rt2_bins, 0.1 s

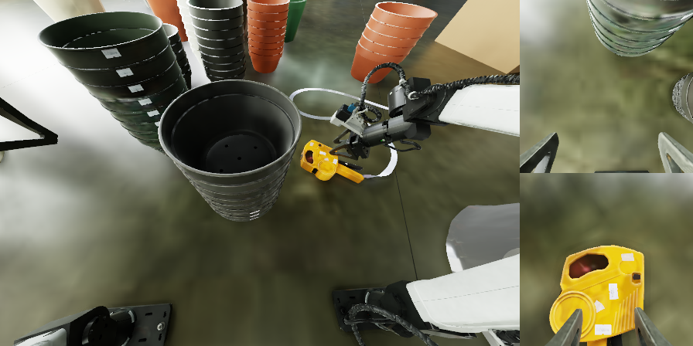R 416 -279 99, 35 50 -79, 85 -52 5, 49. L 275 330 300, 48 -1 -88, -3 -100 0, 94. Camera 112 -5 456, 51 -5 -86, -5 -100 3

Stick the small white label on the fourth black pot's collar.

0 129 128 126 129 128 129 124 128 128 128 128 128 128 0
